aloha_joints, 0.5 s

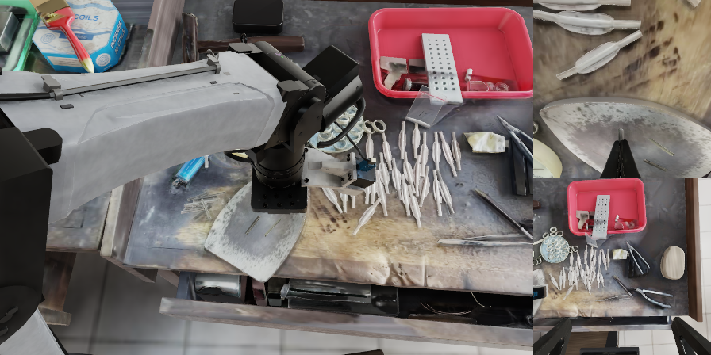R joints -14 76 97 -84 -6 -12, 271 -296 298, 46 0 -89, -1 -100 0, 95. L joints -42 110 76 -54 0 46, 263 14 29, 1 -1 -100, -100 -5 -1, 3. Camera 54 0 551, 41 6 -91, 8 -100 -4
[-0.725, 1.926, 1.324, -0.949, 0.007, 0.795, 0.03, -0.239, 1.329, 1.687, -1.465, -0.105, -0.202, 1.00]

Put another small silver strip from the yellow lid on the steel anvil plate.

[-0.727, 1.939, 1.305, -0.926, 0.001, 0.781, 0.00, -0.239, 1.329, 1.687, -1.465, -0.105, -0.202, 1.00]
